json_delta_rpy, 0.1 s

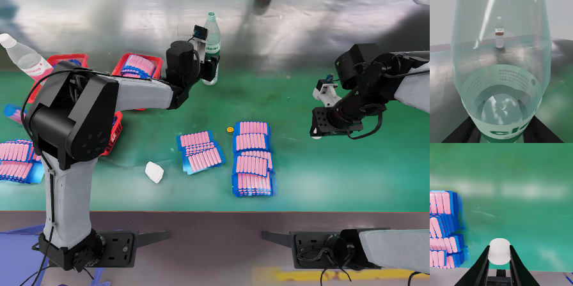R 296 -293 96, 9 0 -100, 5 -100 0, 30. L 583 14 108, 87 -44 -24, -45 -89 0, 53. Camera 58 -6 553, 41 1 -91, 0 -100 -1

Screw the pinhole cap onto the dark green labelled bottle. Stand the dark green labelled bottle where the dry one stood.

{"right": {"position": {"x": 0.1, "y": 0.1, "z": 2.8}, "rotation": {"roll": 0.0, "pitch": -0.4, "yaw": 0.0}, "grip": 0.00}, "left": {"position": {"x": 0.7, "y": -0.3, "z": 16.1}, "rotation": {"roll": -0.8, "pitch": -1.5, "yaw": 0.0}, "grip": 0.13}}
